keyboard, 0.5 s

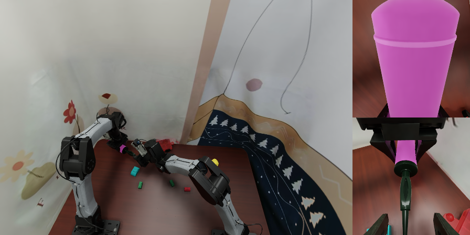R -210 765 451, -75 49 44, 51 0 86, 55. L -327 789 506, 0 100 -1, 48 1 87, 43. Camera 865, 0 72 70, 100 -1 0

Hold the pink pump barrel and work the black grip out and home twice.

R> a6 f4 w2 x1 L> x13
